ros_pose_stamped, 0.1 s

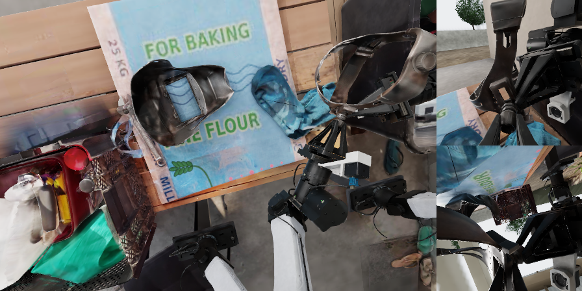R 345 -106 185, -14 94 -30, -95 -4 31, 10. L 319 -70 183, 84 -54 2, -54 -84 -5, 19. Camera 432 235 623, -19 -6 -98, -23 -97 10
right_pose: {position: {x: 0.3448, y: -0.1063, z: 0.1852}, orientation: {x: -0.515, y: 0.621, z: 0.506, w: 0.305}}
right_gripper: {position: 0.0098}
left_pose: {position: {x: 0.3192, y: -0.0704, z: 0.1835}, orientation: {x: 0.668, y: -0.216, z: 0.689, w: 0.183}}
left_gripper: {position: 0.0188}

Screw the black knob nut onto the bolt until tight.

right_pose: {position: {x: 0.3407, y: -0.1065, z: 0.1814}, orientation: {x: -0.505, y: 0.630, z: 0.514, w: 0.288}}
right_gripper: {position: 0.0000}
left_pose: {position: {x: 0.3163, y: -0.0706, z: 0.1745}, orientation: {x: 0.596, y: -0.360, z: 0.716, w: 0.043}}
left_gripper: {position: 0.0070}
